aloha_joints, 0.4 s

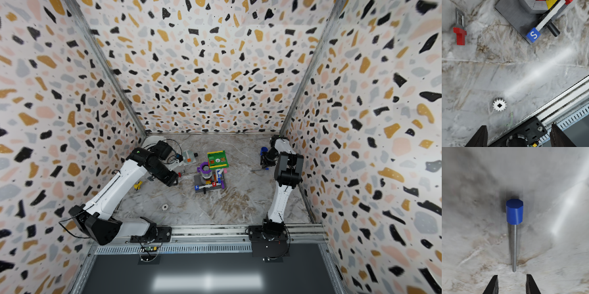R joints -12 124 98 -70 -14 70, 390 -347 57, -4 26 -96, -99 -12 0, 26. L joints -25 78 82 -86 7 8, 203 187 223, 8 -19 -98, -56 -82 11, 58. Camera -138 -48 898, 64 -2 -77, -1 -100 1
[-0.429, 1.359, 1.430, -1.505, 0.128, 0.146, 0.62, -0.206, 2.167, 1.715, -1.228, -0.249, 1.224, 0.28]

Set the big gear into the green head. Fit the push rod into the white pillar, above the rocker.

[-0.172, 1.318, 1.204, -1.378, 0.265, 0.719, 0.64, -0.210, 2.168, 1.708, -1.216, -0.206, 1.243, 0.28]
